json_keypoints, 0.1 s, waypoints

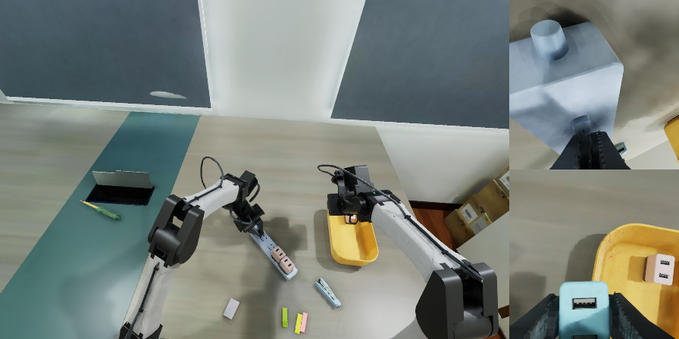R 423 -219 160, 55 7 -83, 13 -99 0, 27. L 364 24 42, -21 -53 -82, 56 -75 34, 0. Camera -80 39 838, 69 2 -73, 7 -100 3
{"right": {"points": [356.5, -227.9, 259.5, 420.0, -196.0, 160.0, 426.0, -242.2, 159.9]}, "left": {"points": [389.2, 87.1, 140.8, 369.1, 16.1, 45.7, 357.9, 31.1, 38.9]}}

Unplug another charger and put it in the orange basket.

{"right": {"points": [366.5, -271.8, 245.1, 426.4, -258.4, 141.5, 427.5, -278.3, 141.5]}, "left": {"points": [387.7, 92.5, 122.0, 365.6, 32.6, 19.9, 354.1, 48.3, 15.1]}}
